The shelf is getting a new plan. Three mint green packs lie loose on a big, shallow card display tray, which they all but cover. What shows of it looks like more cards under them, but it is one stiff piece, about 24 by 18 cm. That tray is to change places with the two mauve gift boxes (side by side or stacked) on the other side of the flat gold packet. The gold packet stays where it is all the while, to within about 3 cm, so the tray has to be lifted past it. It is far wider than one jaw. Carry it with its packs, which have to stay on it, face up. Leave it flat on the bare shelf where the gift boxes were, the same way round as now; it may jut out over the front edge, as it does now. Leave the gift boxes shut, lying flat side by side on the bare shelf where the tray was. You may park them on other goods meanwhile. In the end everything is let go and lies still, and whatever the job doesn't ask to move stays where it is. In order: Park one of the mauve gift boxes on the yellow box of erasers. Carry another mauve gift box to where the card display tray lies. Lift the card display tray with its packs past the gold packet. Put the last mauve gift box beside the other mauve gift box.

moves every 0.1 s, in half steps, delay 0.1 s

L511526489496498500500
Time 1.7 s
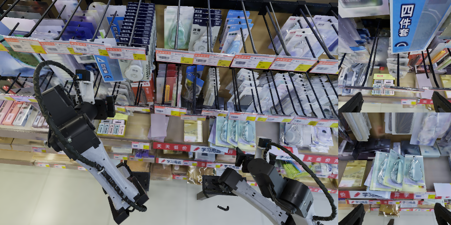C561 R581678307505555583600502492093 L447632338507556583600494496093

L522552480492498503500
L529570473490496503500
L525566469494494505500
L515562470499490506500
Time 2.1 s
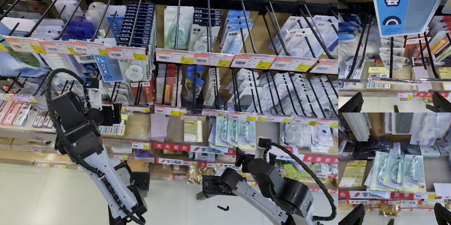C561 R581678307505555583600502492093 L452643333509562578600493494093

L510562475500486504500
L508568481498490502500
L508566481500490500500
L506564481500488500500
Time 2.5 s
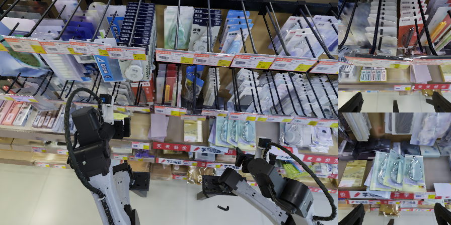C561 R581678307505555583600502492093 L457657328509566575600493494093

L499538490504488500500
L499538492504490500500
L491546493506484497500
L503558488504492496500
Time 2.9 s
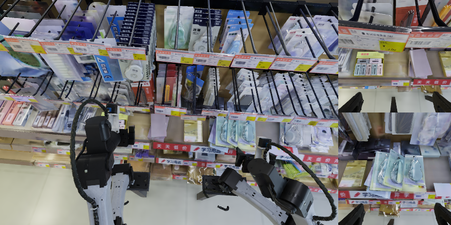C561 R581678307505555583600502492093 L459667325510567573600492494093

L505562487503492494500
L501562492503490494500
L500548498505490493500
L500550504505488493500
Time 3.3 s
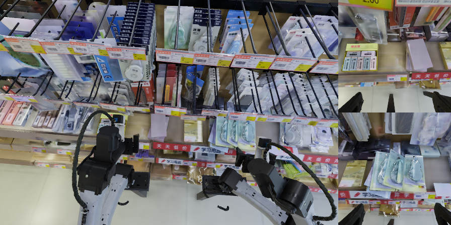C561 R581678307505555583600502492093 L462678321514569571599490490093

L505554510505486491500
L501542512505488493500
L506542520507482491500
L507540531509476489500
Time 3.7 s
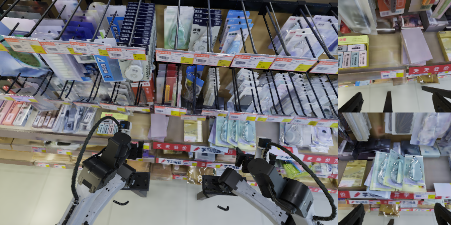C561 R581678307505555583600502492093 L465689321515571569599488490093

L515534529509484491500
L523532532509480493500
L534526539511478493500
L546536538508484495500
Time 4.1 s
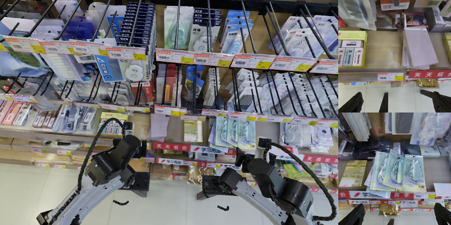C561 R581678307505555583600502492093 L471698323518571568598486489093

L548534541508476497500
L555524543510474497500
L556514537512480497500
L558508540514480497500
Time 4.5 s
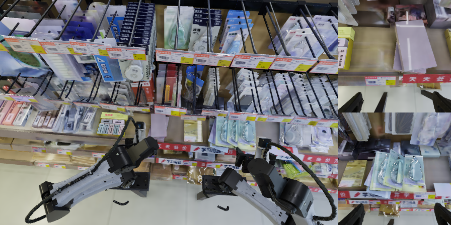C561 R581678307505555583600502492093 L480706327510574566599491494093

L561502544516478498500
L544496536514482499500
L543486544514486499500
L537472553516486494500
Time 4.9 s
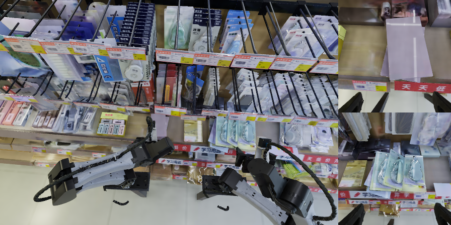C561 R581678307505555583600502492093 L487711331502574567600497500093

L540470556516488496500
L533476551514490501500
L520480536512494503500
L509482531512496501500
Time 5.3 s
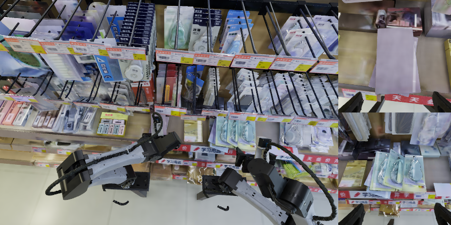C561 R581678307505555583600502492093 L493710337500573569600496505093

L501486530510496501500
L497492530508496503500
L495498527507496505500
L496502522507498505500
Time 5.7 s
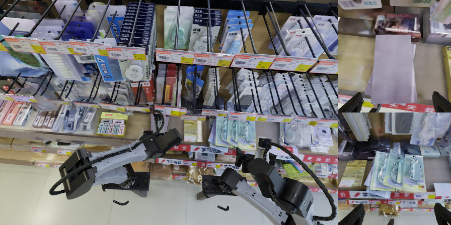C561 R581678307505555583600502492093 L493710340499571570600495507093

L494504521505500506500
L492506521505500506500
L491508515503500506500
L495506507
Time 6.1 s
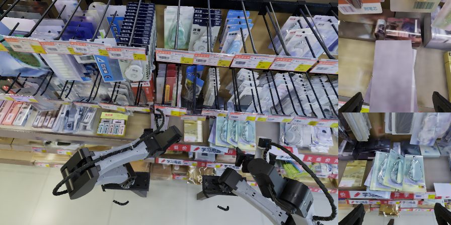C561 R581678307505555583600502492093 L493710343498570571600495507093

L496504502
L494504501
L494504501
L494504501
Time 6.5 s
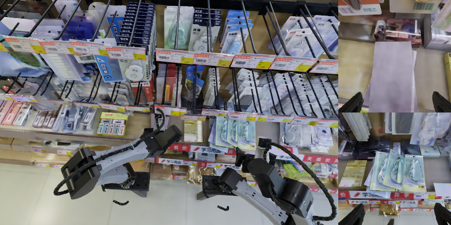C561 R581678307505555583600502492093 L494710344498570572600495507093

L492504501
L492504501
L492504501
L492506499
L492506499
L494504499
L494502501
L494502501
L494502501
L494502501
L496502500
L496502500
L496502500
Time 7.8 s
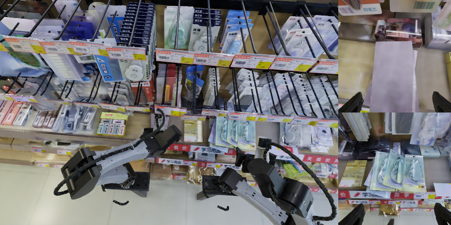C561 R581678307505555583600502492093 L493711344498570572600496507093

L496502500
L496502500
L496502500
L493514513502500502500
L492528525504502502500
L495542531
L507542527
L516526522503506494500
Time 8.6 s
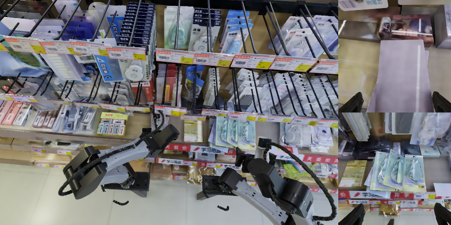C561 R581678307505555583600502492093 L490717347495569572600499508093

L512524515502504496500
L511518513501504494500
L511518511
L509514507
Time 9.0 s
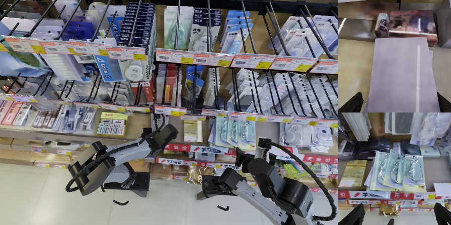C561 R581678307505555583600502492093 L490721348495570572600499507093

L511504505
L511498505
L508498503500502498495
L506498501500502498495
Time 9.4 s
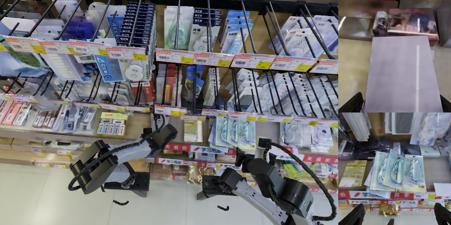C561 R581678307505555583600502492093 L490723349496569572600499506091

L506500501500500498490
L506498501500500498490
L504500502500500498490
L502500500498500500490
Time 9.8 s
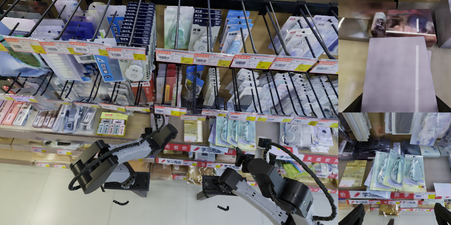C561 R581678307505555583600502492093 L491723349498569572600498505078

L500500498498500500490
L500500498498498500490
L500500498498498500495
L500500498498500500495
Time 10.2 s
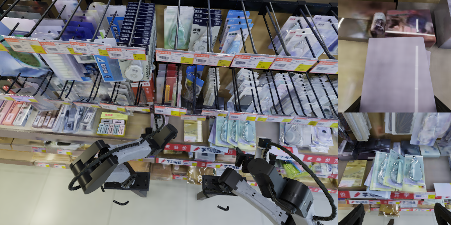C561 R581678307505555583600502492093 L491722349498569572600497505078

L502486496498500500495
L503472494498500500505
L503474494
L504476496
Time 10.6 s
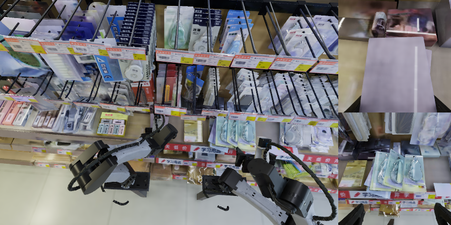C561 R581678307505555583600502492093 L490722349497570571600499505078

L508478501504498496500
L510478503503498494500
L511478505503498494500
L511478505503500494500
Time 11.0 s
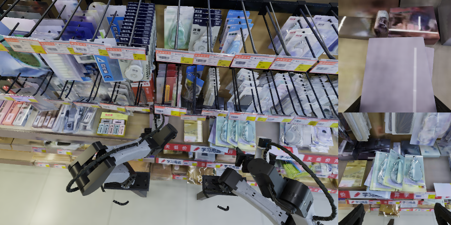C561 R581678307505555583600502492093 L490722348496571571600500506078

L511478505503500494500
L513478505503500494500
L513480505503500494500
L513478507505500493500
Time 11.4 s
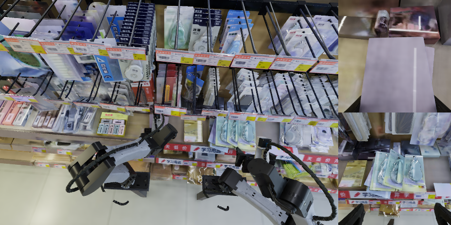C561 R581678307505555583600502492093 L490722348496571570600500506078

L513478507505500493500
L513480507505500493500
L513480507505500493500
L507458491504500496500
L502436476502500498500
L484424461500504498500
L466422457502506498500
L458444462500506500500
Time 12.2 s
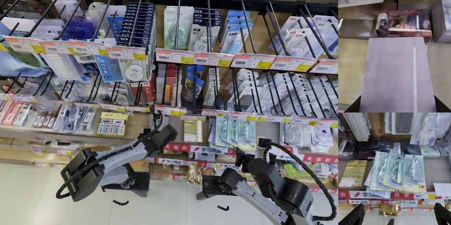C561 R581678307505555583600502492093 L488713343499571571600499503078

L442470466498512502500
L433492469496516504500
R479516514496500502500 L429504475496516502500
R459534530495500507500 L441510478496518502500
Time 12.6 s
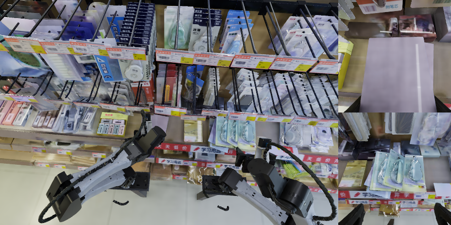C561 R581678308506555583600502492093 L477710339502570572600497501078

R442548542491500509500 L456512484496520502500
R451532535495498511500 L481510488498520502500
R449522531497504514500 L489508493500518500500
R447522529502510518500 L492504499502516498500
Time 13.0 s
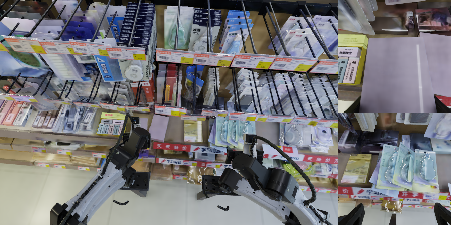C561 R573685312501561579600502497093 L469712337502571570600498498078

R435534533500510516500 L482502504505512493500
R444526526499508514500 L488496505507510493500
R440518522501508512500 L497494506508514495500
R442516520503514512500 L499494508508516495500
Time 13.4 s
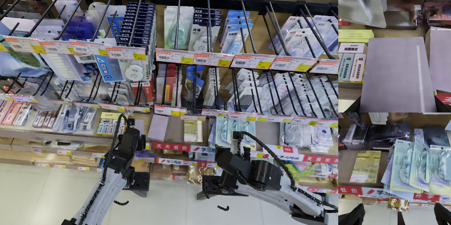C561 R563691316499565576600506496093 L463715336503572570600498498078

R432522521503512508500 L491494511510514495500
R421524518500512504500 L481494516512510495500
R419516518503512506500 L484490518514514495500
R429510515505510508500 L492486521514516495500
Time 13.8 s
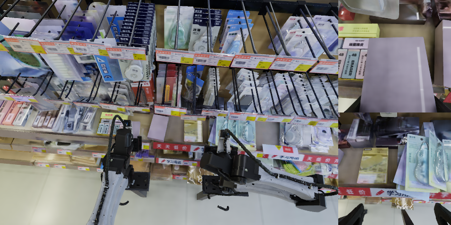C561 R550696318503568573600503494093 L456719335501574568600498501078

R427504517505510510500 L491478527518520498500
R423498518507510509500 L487476531518520500500
R427494515507508507500 L489476531518520500500
R419490516507508507500 L477474534516520502500
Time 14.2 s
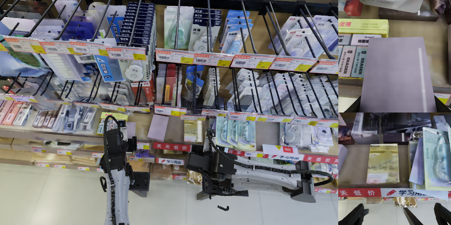C561 R539701320507569572600500490093 L450721336501574567600497502078

R417490518507508507500 L472470539517522504500
R421488518507508507500 L468468541519520504500
R419492518507508505500 L458458546523520508500
R417492518506508503500 L450452545523520508500
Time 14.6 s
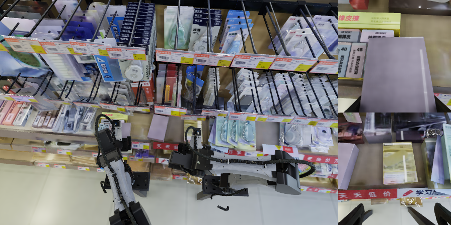C561 R528702322509570571599500487093 L445723336503576565600497500078

R416494520506506501500 L442450546521520508500
R414496523506506501500 L432450543523518508500
R418496524506506501500 L426450540527516509500
R416496528504508502500 L417452536529512509500
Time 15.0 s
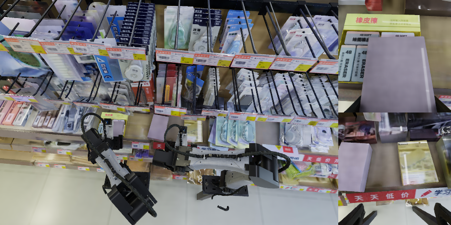C561 R514704325511570571599500484093 L434723338504576564600495500078

R446492521504506502500 L445454534525512510500
R448496525504506502500 L460460546523514508500
R447502529504506500500 L467466556523512506500
R429508537504506498500 L462476560520508502500
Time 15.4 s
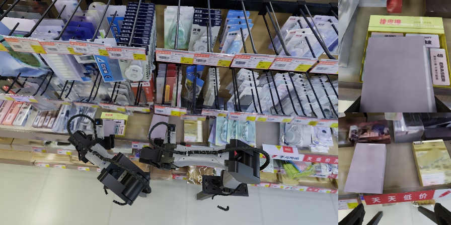C561 R503705328512570571598501483093 L425723339503575566600495501078

R447506529504504498500 L465472554520504504500
R455510535504504498500 L481472554519504504500
R460516544 L498472557517504504500
R453524551502504498500 L504472560514504503500
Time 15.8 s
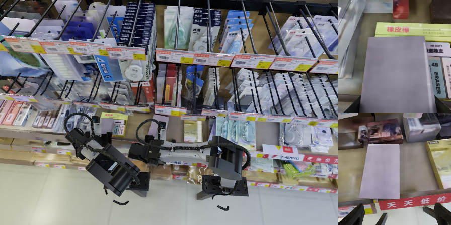C561 R492709333513570570598503479093 L422724345505573568600495498078

R464522542 L499472550512502503500
R479520534 L492478543512500503500
R493518531 L488480537512498503500
R499518532502500496500 L490482537512500503500
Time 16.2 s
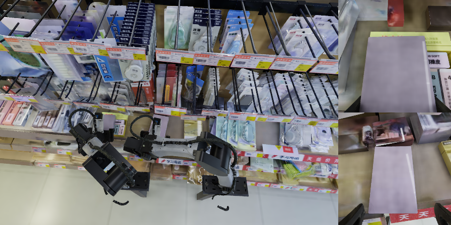C561 R487713339514569571597504478093 L423725349505572569600496497078

R503522530501500494500 L491484533510500503500
R504524522499500492500 L495486529510500501500
R506522518499498492500 L497488526508500501500
R507516509499498492500 L498492522508500499500
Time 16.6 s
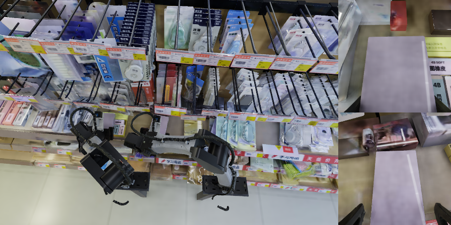C561 R487716344514569571597504477093 L422725351504571570600497498078

R509512505499498492500 L498498518506502499500
R510512501499498490500 L500498516506502499500
R512512499497498490500 L501498514
R514512499497498490500 L503498510
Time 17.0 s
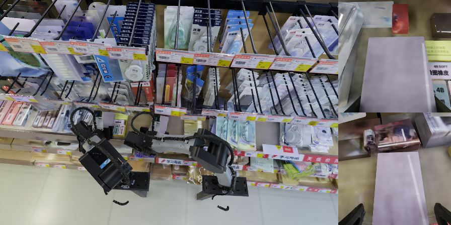C561 R486716344513569571597505477093 L422725352504570572600497498078

R514512499497500490500 L503498510504502500516
R514512499497500490500 L503498508502502500516
R514512499497500490500 L505498508502502500511
R514512499497500490500 L507500505
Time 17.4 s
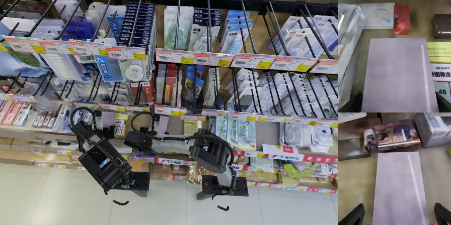C561 R486716344513569571597505477093 L421725353503569572600498498092

R514512499497500490500 L507498505
R514512499497500490500 L507498505
R514512499497500490500 L509494505502502496500
R512510499497500492500 L510490503
R510506499499500492500 L512490503
R508502499 L510490503
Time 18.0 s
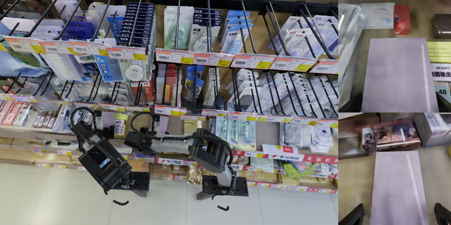C561 R487717345514569571597503477093 L421725353503570572600498498092

R506500497 L510490503
R506498499 L509490505
R504498500 L509490505
R504498500 L509490505
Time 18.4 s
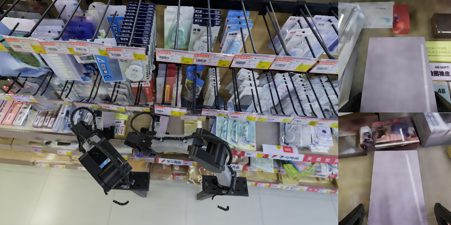C561 R487718344515569571597502477093 L421725353503570572600497498092

R504498500 L509490505
R504498500 L509490505
R504498500 L507490505
R504498500 L505490506
R504498500 L503490506
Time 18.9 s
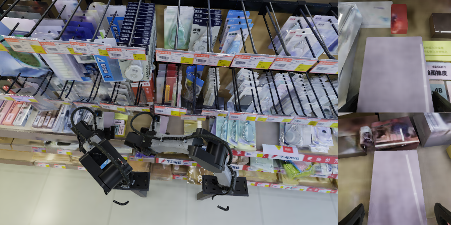C561 R487718344515569570597502477093 L422725352504570571600496498092

L501490506
L501490508
L499490508
L499490508
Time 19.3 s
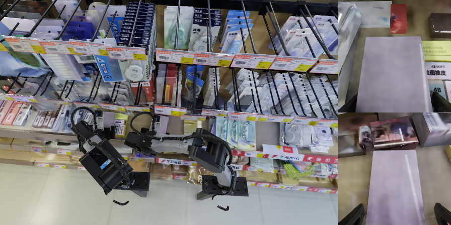C561 R488718344516569570597501477093 L423725352505570571600496498092

L499490506
L499490506
L499490506
R493508515 L499490508
R489520527504500502500 L499490508
R491536531 L499490508
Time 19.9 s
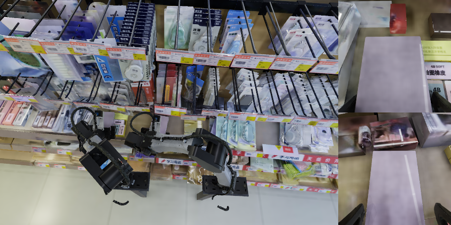C561 R488719345517569570597499477093 L423725352505570571600496498092

R491540531503500506500 L499490508
R494532523501500506500 L499490508
R497532514 L499490506
R495528511 L497492506
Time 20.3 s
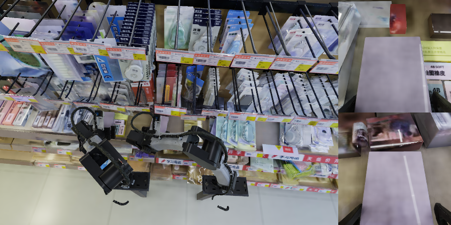C561 R488724349518568571597499477093 L423725352505570571600496498092

R497528508 L497492506
R497522506 L499494506
R494514505 L497494506
R494508503498500504495 L497494506
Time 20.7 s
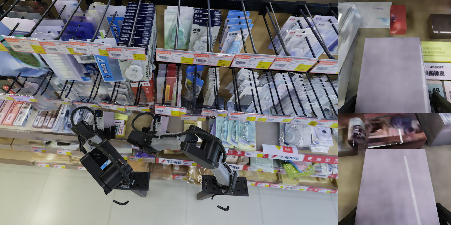C561 R488727350517568571597499477093 L423725352505570571600496498092

R496506502498500504495 L497494506
R496506500498500504490 L497494506
R496506500498500502490 L497494506
R498506500498500502490 L497494506
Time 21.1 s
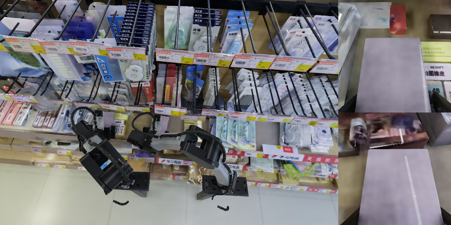C561 R488727350517568572597500477085 L423724353505570572600496497092

R498506500498500502490 L498496504
R496506500498500502495
R496506500498502502495
R496492496498500504495
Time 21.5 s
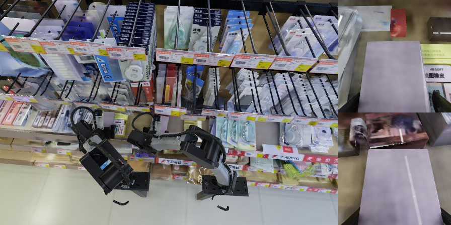C561 R488727350517568572597500477085 L423724353505569572600496497092

R495480492496500504505
R495480492
R495480494
R496482496
R494482497499502506500
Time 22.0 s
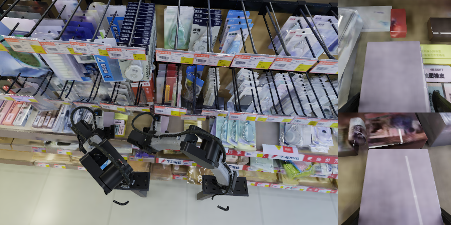C561 R488727350518568571597498477085 L423724353505569572600496497092

R494482497499502506500
R494482497499502506500
R492482499499502506500
R492482499499500506500
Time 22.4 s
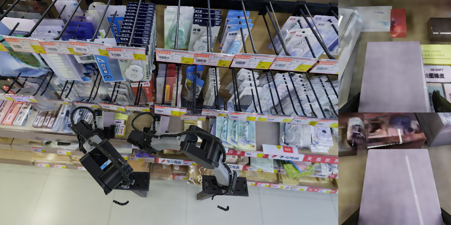C561 R489727350518568571597498477085 L423723353505569572600496497092

R490482499499500508500
R490482499499500508500
R490482499499500508500
R490482499499502508500
R490482499499502508500
R498454480499502506500 L506472481500504496500
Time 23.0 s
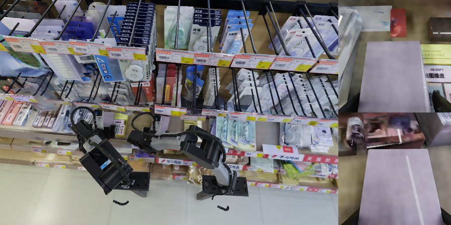C561 R489727349519568571597497477085 L423724353505569572600496497092

R506426459497504506500 L510446463499506494500
R525410447499506508500 L513434452499506494500
R535400444501510512500 L519442446495506494500
R547404449504512516500 L530464441491508489500
